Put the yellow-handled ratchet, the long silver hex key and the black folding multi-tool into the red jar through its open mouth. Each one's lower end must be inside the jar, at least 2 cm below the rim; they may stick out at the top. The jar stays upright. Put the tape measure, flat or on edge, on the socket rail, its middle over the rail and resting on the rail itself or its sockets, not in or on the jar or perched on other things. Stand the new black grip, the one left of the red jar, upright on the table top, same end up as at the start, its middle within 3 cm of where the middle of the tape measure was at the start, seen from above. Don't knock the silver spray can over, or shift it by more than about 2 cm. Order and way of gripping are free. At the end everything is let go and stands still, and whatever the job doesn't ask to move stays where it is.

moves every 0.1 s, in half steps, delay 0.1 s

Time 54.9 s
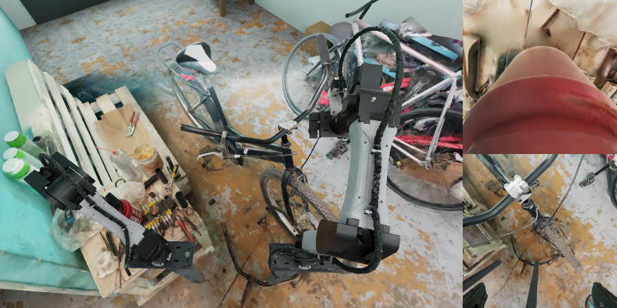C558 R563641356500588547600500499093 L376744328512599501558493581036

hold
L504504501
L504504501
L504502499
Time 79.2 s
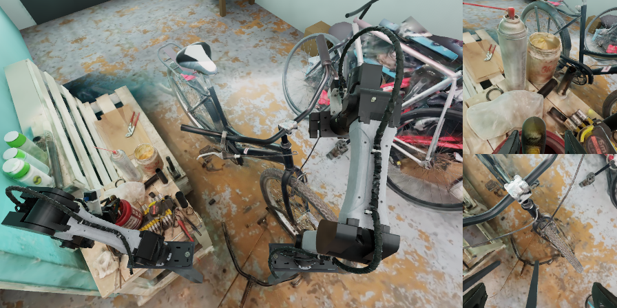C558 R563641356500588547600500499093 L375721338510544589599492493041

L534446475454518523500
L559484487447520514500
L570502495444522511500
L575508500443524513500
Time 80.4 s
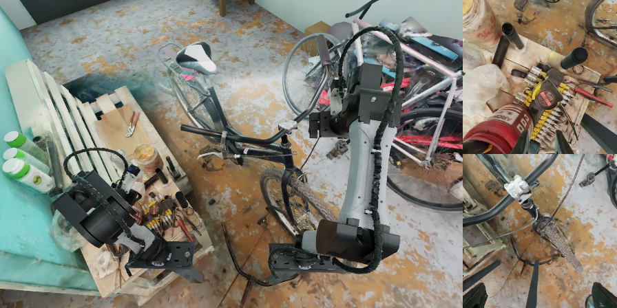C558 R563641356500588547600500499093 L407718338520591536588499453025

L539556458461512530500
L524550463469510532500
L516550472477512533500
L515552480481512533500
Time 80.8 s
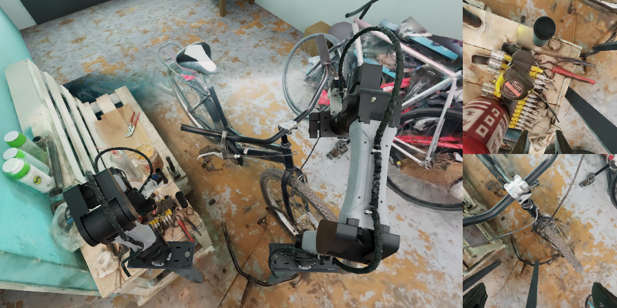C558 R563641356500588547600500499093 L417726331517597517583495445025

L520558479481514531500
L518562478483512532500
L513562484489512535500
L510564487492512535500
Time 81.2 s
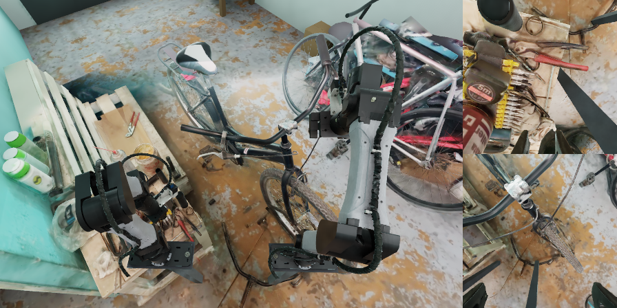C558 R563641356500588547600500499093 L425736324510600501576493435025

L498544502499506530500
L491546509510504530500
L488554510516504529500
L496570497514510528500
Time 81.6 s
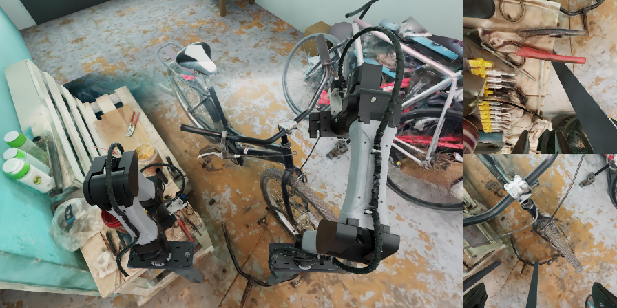C558 R563641356500588547600500499093 L429746318501600494571495430025

L493552509516506525500
L485550534521504523500
L482548550525500522500
L484552540519502521500
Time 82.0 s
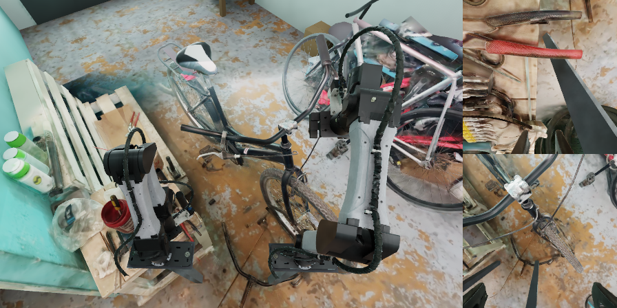C558 R563641356500588547600500499093 L431755312495599491567497426025

L486546538517502519500
L486536538518502517500
L485524542518500515500
L486518536514498514500
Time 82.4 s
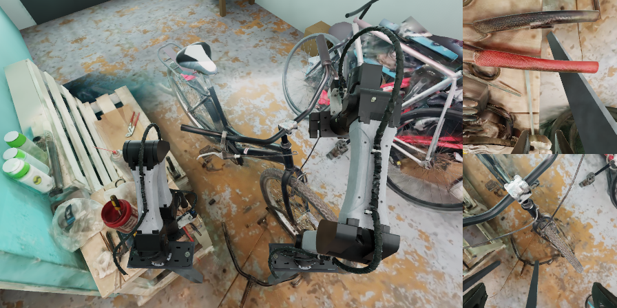C558 R563641356500588547600500499093 L431763312491599492565500424025

L485516532510498512500
L486518526506500511500
L485518520502500510500
L485518518502500512500
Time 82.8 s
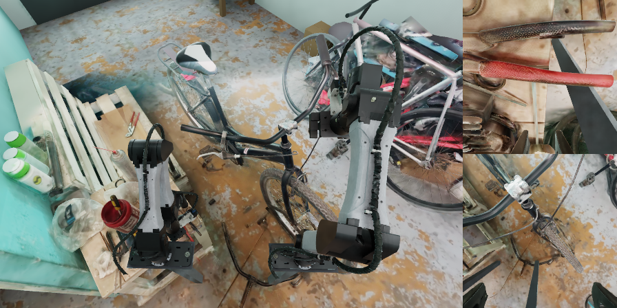C558 R563641356500588547600500499093 L431767314491599494566502425025

L485516516500500512500
L484512512500500512500
L486506510502500510500
L485502504500500510500
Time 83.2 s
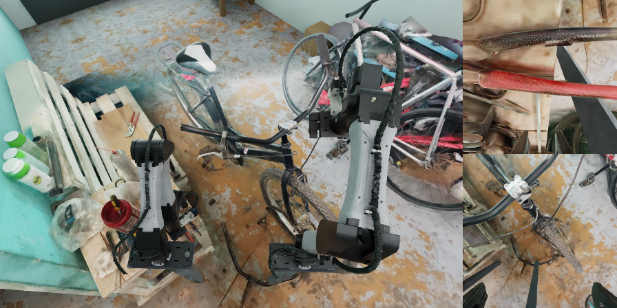C558 R563641356500588547600500499093 L431769316490599494566502425025

L485500506502500510500
L485498508502500510500
L485498508502500512500
L485498508502500512500
L485498508502500510500
L487498508502500510500
L487498508502500510500
L485498508502500510500
L485498508502500510500
L485498508502500512500
L485498508502500512500
L485498508502500512500
L487498508502500510500
L487498508502500510500
L487498506502500510500
L485498506502500510500
L485498508502500510500
L485498508502500510500
L485498508502500510500
L485498508502502512500
L485498508502502512500
L485498508502500510500
L487498508502500510500
L485504508502498510500
L482510509500498512500
L480512509500496512500
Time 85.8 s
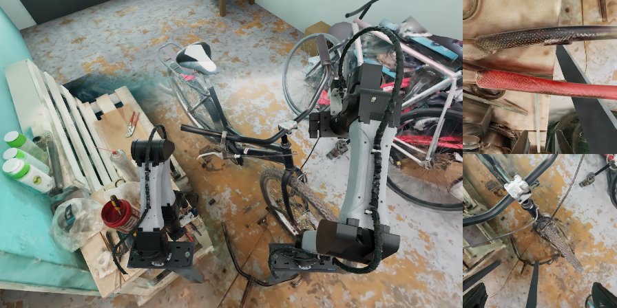C558 R563641356500588547600500499093 L431770315490599493566501425025

L480514511500496510500
L481514507500496510500
L479514507500494510500
L480514509500496512500
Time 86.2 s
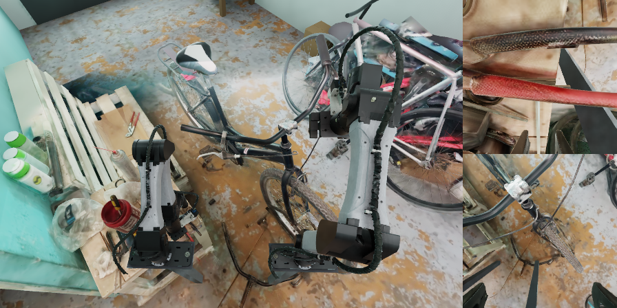C558 R563641356500588547600500499093 L431772315490599491567500426025

L480514513502496512500
L482514513502498512500
L482514509500498510500
L482514509500498510500
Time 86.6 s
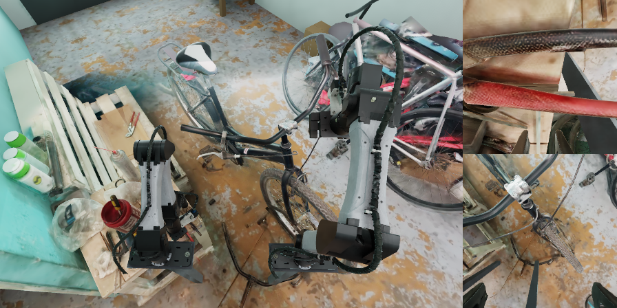C558 R563641356500588547600500499093 L431775315490599490567499426025

L482514509500498510500
L483514507500498512500
L483516505500500512500
L483512507500498512500
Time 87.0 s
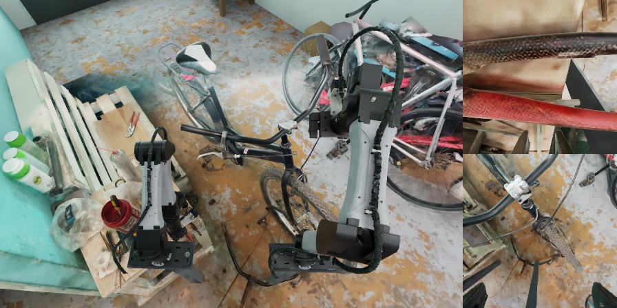C558 R563641356500588547600500499093 L430777315491599489568498427025

L483512507500500510500
L484512510502500510500
L485514508500500510500
L483514507500500512500
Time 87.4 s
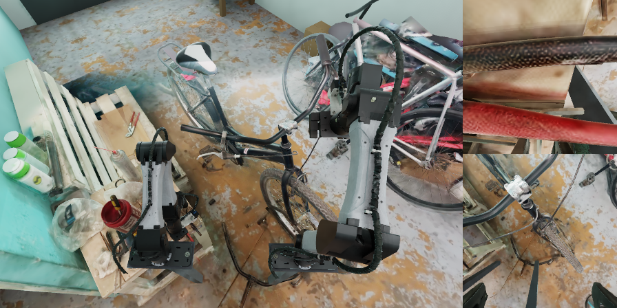C558 R563641356500588547600500499093 L430779315491599488568498427025

L500500500500500500500
hold
L500498500
L500496500
L500494500
L498492500
L498490502
L498490500
L498492502
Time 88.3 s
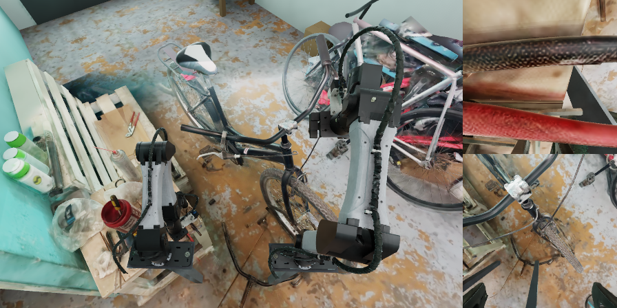C558 R563641356500588547600500499093 L431779315492599488569497427025

L496492501499502504475
L493492503501502504475
L491492503501502506491
L491492505501502506500
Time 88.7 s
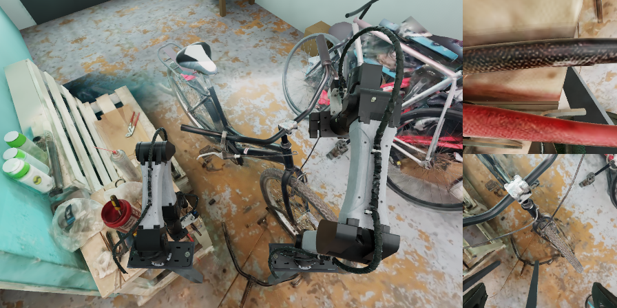C558 R563641356500588547600500499093 L431779315493599488569496427004

L491492505501502506500
L491492505501502506500
L491492505501502506497
L491492505501502506497
L491492505501502506497
L491494503501502506497
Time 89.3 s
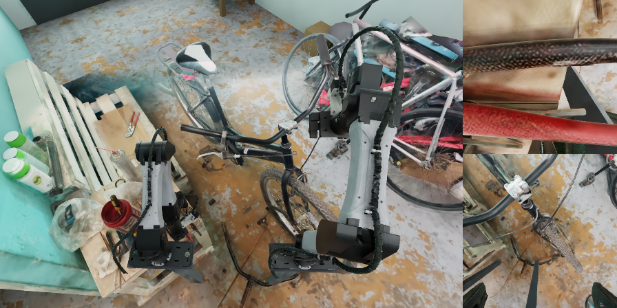C558 R563641356500588547600500499093 L431779315493599488569496427004

L492496501
L494498497
L496498497
hold
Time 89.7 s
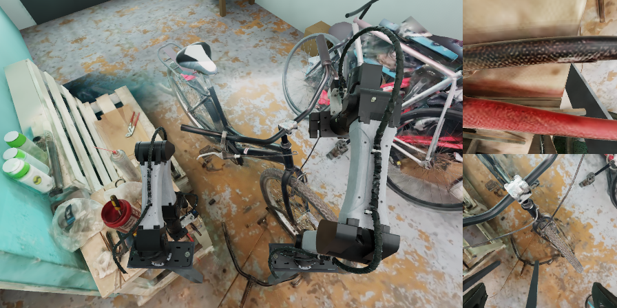C558 R563641356500588547600500499093 L431778315492599488569497427004

hold
L496500501
L496500501
hold
L496490499
L494480497
L500470490
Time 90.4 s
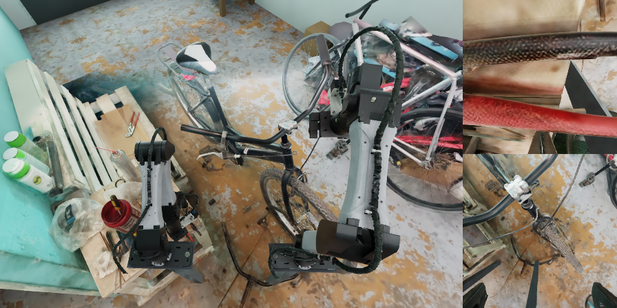C558 R563641356500588547600500499093 L430777315491599488568497427004

L502468484
L507458481
L509450479502498500497
L507428493508494499497
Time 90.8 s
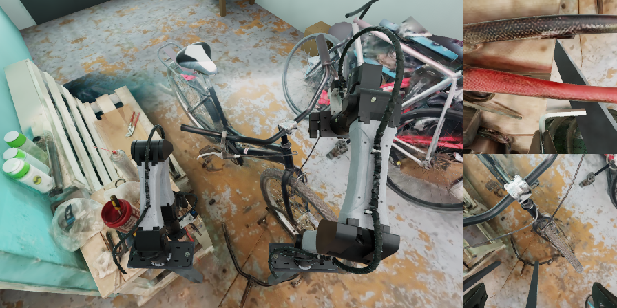C558 R563641356500588547600500499093 L431771313491599489568498426004

L503414505512492498497
L491398533518486491497
L484390550519484485497
L478386553516484478497
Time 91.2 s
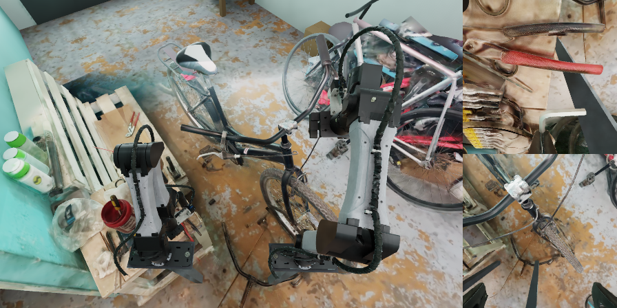C558 R563641356500588547600500499093 L430755317492600501571506429004

L483388542510490473497
L488392526505494468497
L487392528508494465497
L479390531514492464497
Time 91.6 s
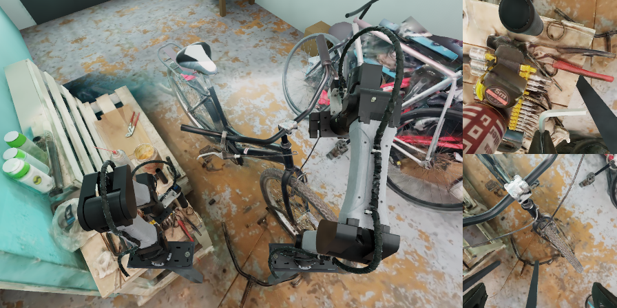C558 R563641356500588547600500499093 L422734330500599517579511440004

L470388536520490463497
L461390541528488464497
L454390546534488465497
L450392551540486466497
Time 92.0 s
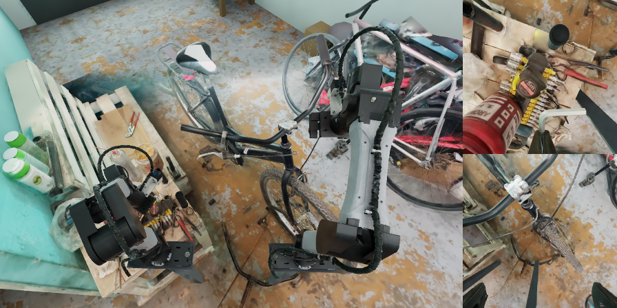C558 R563641356500588547600500499093 L413719334509596527586506450004

L445390556543486468497
L441396556547484471497
L435404553549484471497
L431426542548482475497
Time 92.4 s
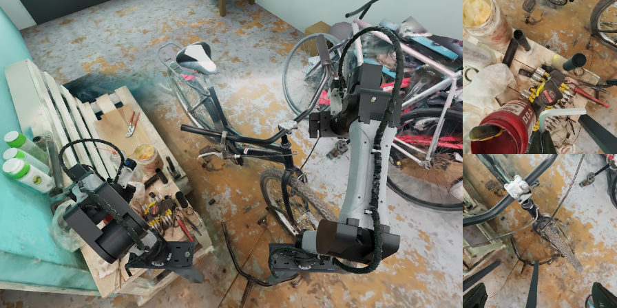C558 R563641356500588547600500499093 L400703340515586548594503465004

L430440536548482479497
L445454530541488486497
L447464528540490492497
L445470526537492498497
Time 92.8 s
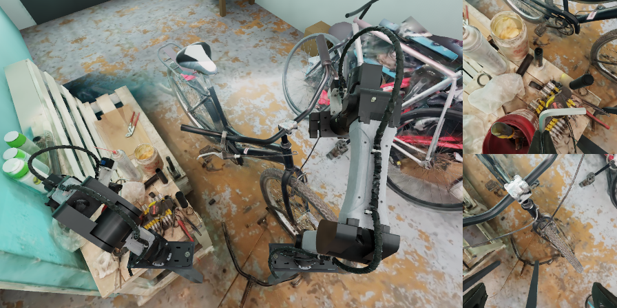C558 R563641356500588547600500499093 L393700341518578560597497476004

L442474523536490500497
L444474524532492501497
L450474525530494503497
L460474524526498504497
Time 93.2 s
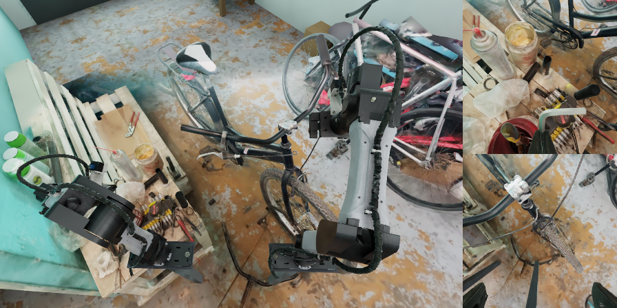C558 R563641356500588547600500499093 L388700341516571568598495482004

L460474522523498506497
L460474520523496506497
L457474518523496506497
L457476518523496506497
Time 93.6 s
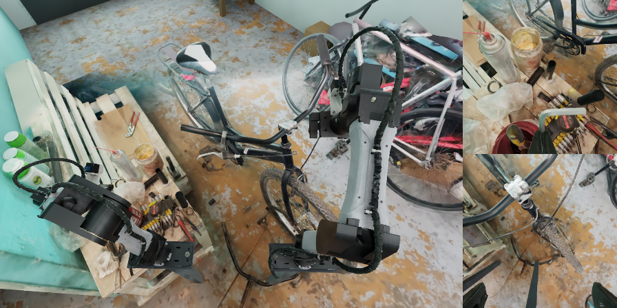C558 R563641356500588547600500499093 L385699341514567573599496485004

L459478518522496503497
L465476519519498505497
L471476520517500505497
L473474520515500506497
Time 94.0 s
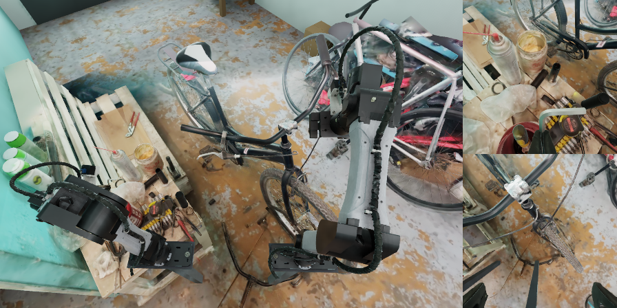C558 R563641356500588547600500499093 L383700341513565575599496487004

L475476518515500506497
L475476518516500504497
L475476518514500504497
L477476517514500504497
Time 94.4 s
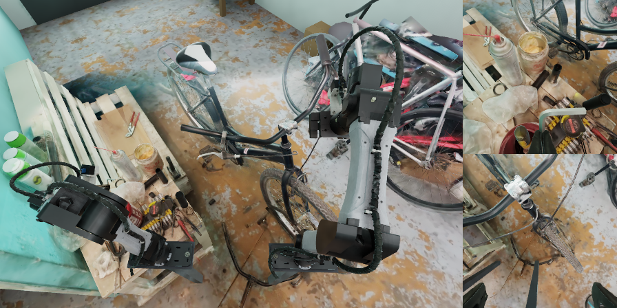C558 R563641356500588547600500499093 L382700341512565575599496487004

L477476517514500504497
L477476517514500504497
L477478517514500504497
L477478517514500504497
L479480515512500504497
L482484511510500502497
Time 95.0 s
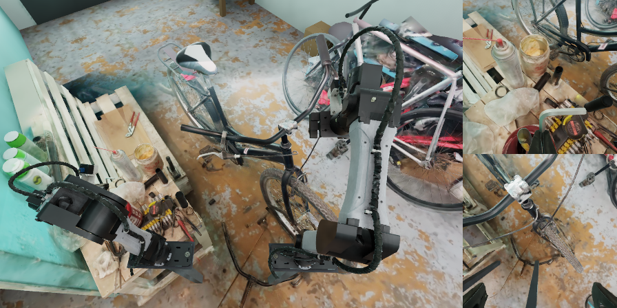C558 R563641356500588547600500499093 L382699342512564576599498487004

L484484512510500502497
L484486510510500502497
L486486510508500501497
L486486510508500501497
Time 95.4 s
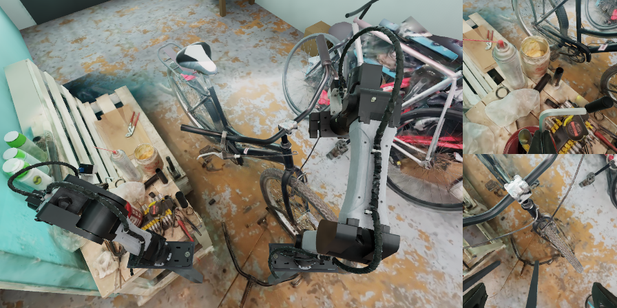C558 R563641356500588547600500499093 L381698342512563577599498487004

L486486510508500501497
L486488510508500501497
L486488510508500501497
L486488510508500501497
L486488510508500501497
L486486510508500501497
L487488508508500503497
L491490507
L493494505
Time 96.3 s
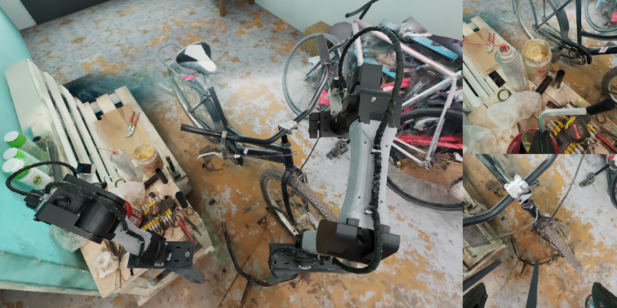C558 R563641356500588547600500499093 L380697343512562578599498487004

L495494503
L495496503
L495496503
L496510497505500497497
L495526493507498495497
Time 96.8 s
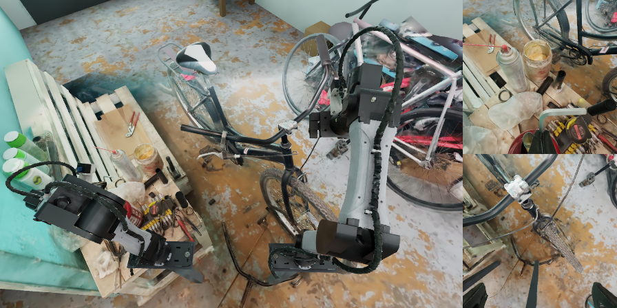C558 R563641356500588547600500499093 L380697343511561578599499487004

L496546485509498493497
L501560482511500494497
L505566481513502492497
L503566480515504494497
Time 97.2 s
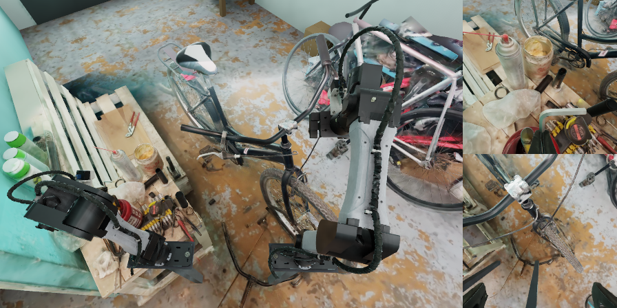C558 R563641356500588547600500499093 L379705340513558580599493490004

L503564482517504497497
L503562482517504497497
L507562483517504497497
L507558483517504497497
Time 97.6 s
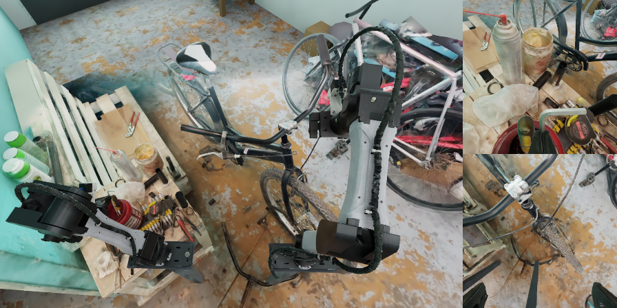C558 R563641356500588547600500499093 L378716336515553583599488490004

L504536488514504500497
L499528492514504502497
L497522493512504504497
L501526492510502500497
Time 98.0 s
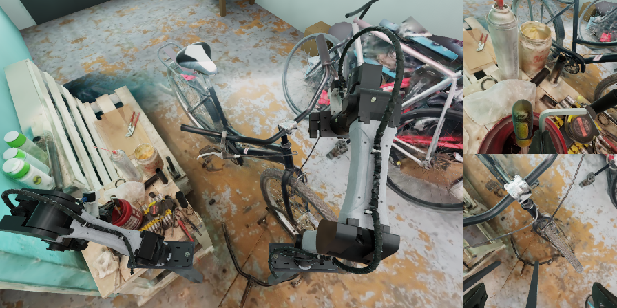C558 R563641356500588547600500499093 L378724334517548586598485489004

L507526491509502497497
L509514495508502499497
L507510497508502499497
L507510497507502497497
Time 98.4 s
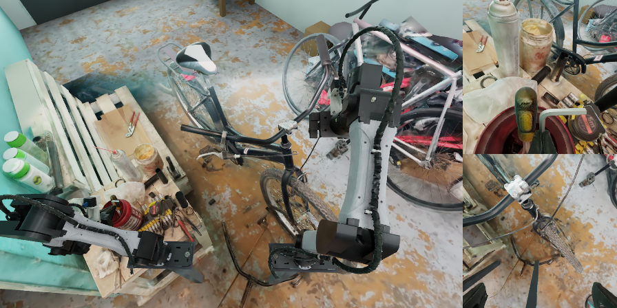C558 R563641356500588547600500499093 L378728332517546587598485488004

L509514497507502495497
L511516496505500493497
L515514494505500491497
L515510496505500493497
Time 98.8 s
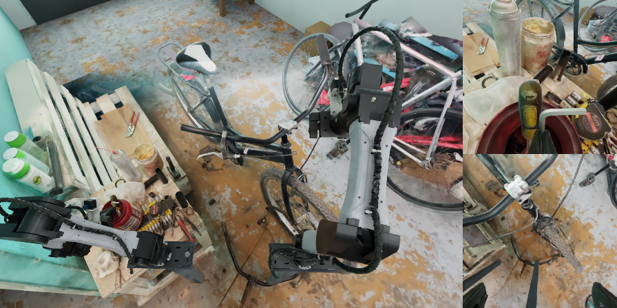C558 R563641356500588547600500499093 L377730332517544588598486488004

L512504498505502493517
L514498500503502492517
L516498500503502492513
L518498499501500492500
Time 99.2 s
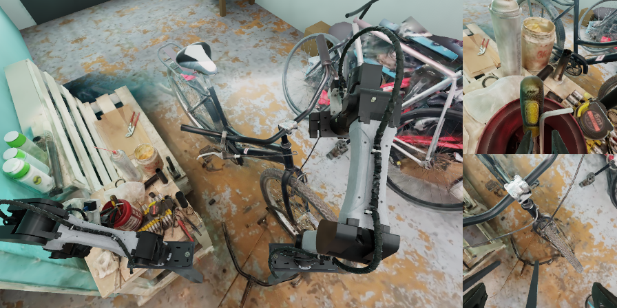C558 R563641356500588547600500499093 L376731332517543588598487487019

L520500499501500492500
L520500499501500492500
L520500499501500492500
L520500499501500492500
L518500499501500492500
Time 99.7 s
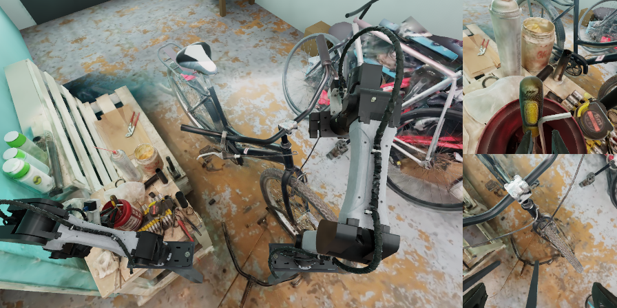C558 R563641356500588547600500499093 L376731332517543589598487487019

L516500499501500492500
L510498500
L510500500
L510500500
L510500500
L510500500
L510500500
L510500500
L510500500
L508500499
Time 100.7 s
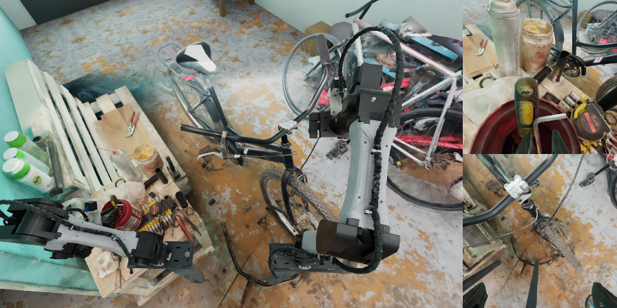C558 R563641356500588547600500499093 L377731332518542589598485488019

L508500499
L506502499
L504502499
hold
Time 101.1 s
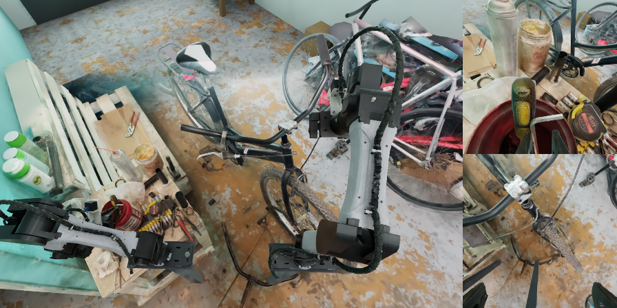C558 R563641356500588547600500499093 L378731332519542589598484487019

hold
L501486492501498504500
L500472486501494508500
L497446477498490516500
L486422474496488524500
L482404473484494528500
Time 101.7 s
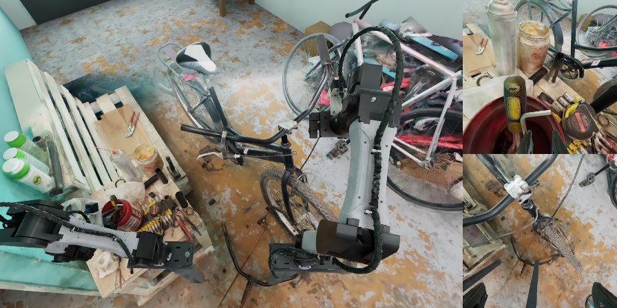C558 R563641356500588547600500499093 L380725329513542590599487492019

L486402474470500524500
L500408474457504516500
L511414471450506508500
L512438474453504501500
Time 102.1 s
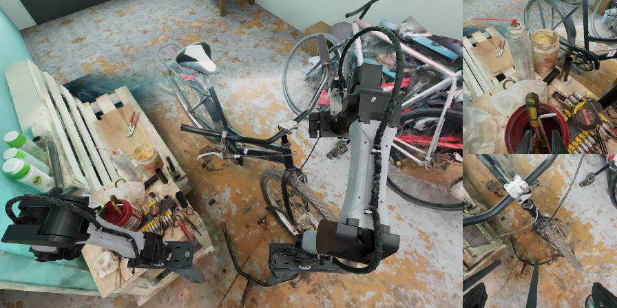C558 R563641356500588547600500499093 L377710325505552585600501493019

L509454479460504498500
L513482484471502493500
L508496487479500495500
L503498492484500500500
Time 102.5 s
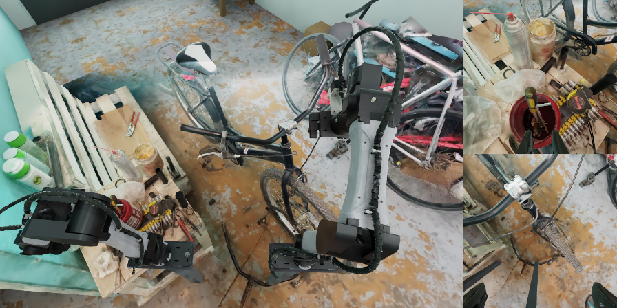C558 R563641356500588547600500499093 L378703323507563577600500491019

L495496495487500504500
L492494497489500506500
L490494496491500507500
L490492498493502507500
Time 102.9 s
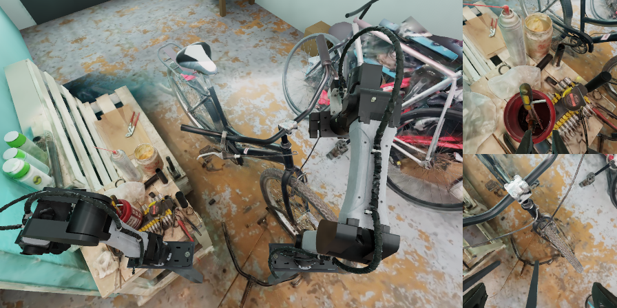C558 R563641356500588547600500499093 L379703322509565575600497491019

L490492498493502507500
L490492498493502507500
L488494498493502509500
L488494498493502509500
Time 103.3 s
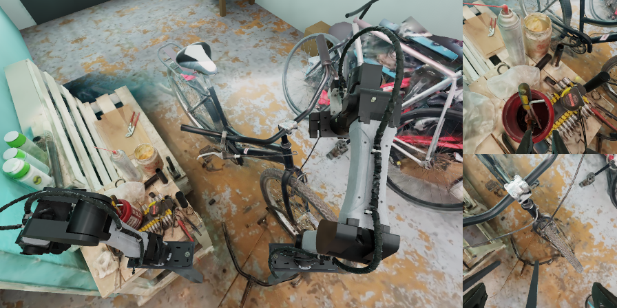C558 R563641356500588547600500499093 L380703322509565575600496491019

L486494498493502509500
L486494498493502509500
L488494498493502509500
L486494498493502509500
L486494498493502509500
L488494498493502509500
L486494498493502509500
L486494498493502509500
L486494498493502509500
L486494498493502509500
L486494498493502509500
L490494498493500507500
L494494499495500507500
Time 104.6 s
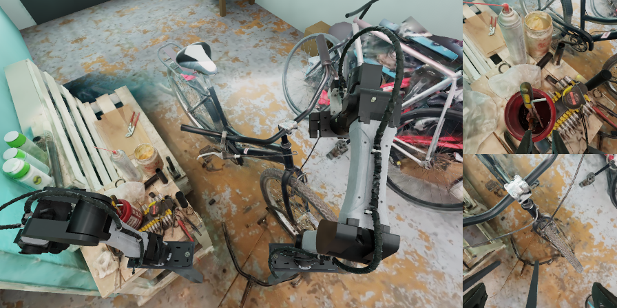C558 R563641356500588547600500499093 L379703322509567574600497491019

L496496499
L496498499
hold
hold
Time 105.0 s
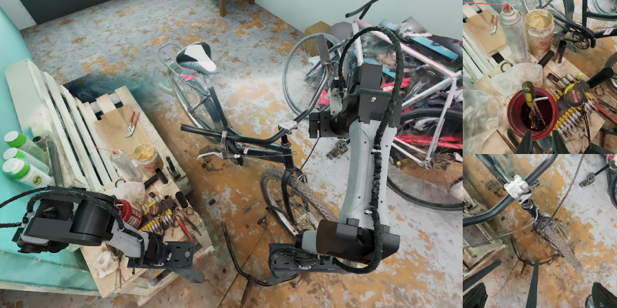C558 R563641356500588547600500499093 L378702322508568573600499490019

L495504493498494500490
L492506485494488499490
L489514468490474498495
L487520453484464498500
